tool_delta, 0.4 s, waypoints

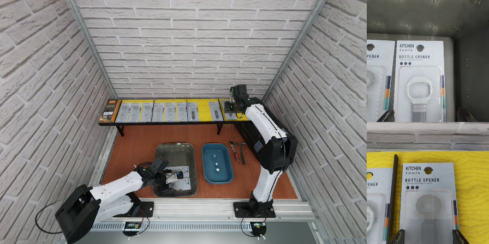R 288 654 637, -1 77 64, 100 -1 3, 49. L -46 842 242, 57 82 2, 8 -3 -100, 59. Camera 886, 1 78 63, 100 -1 0

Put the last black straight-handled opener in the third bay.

R492498502500500501496 L497494512502502500499
